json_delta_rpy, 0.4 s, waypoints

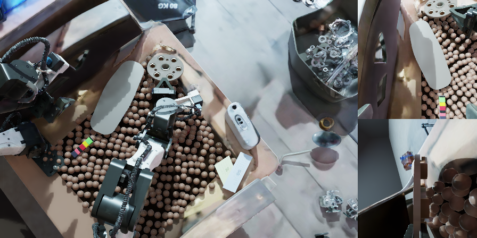R 419 62 76, 64 66 -40, -30 -26 -92, 6. L 178 179 277, 56 0 -83, 0 -100 0, 93. Camera 214 -218 1123, 15 16 -98, 72 -69 0

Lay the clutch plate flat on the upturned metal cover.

{"right": {"position": {"x": -115.6, "y": 22.6, "z": 62.0}, "rotation": {"roll": 5.6, "pitch": -7.0, "yaw": 23.2}, "grip": 0.00}, "left": {"position": {"x": -0.1, "y": -0.1, "z": 0.0}, "grip": 1.00}}
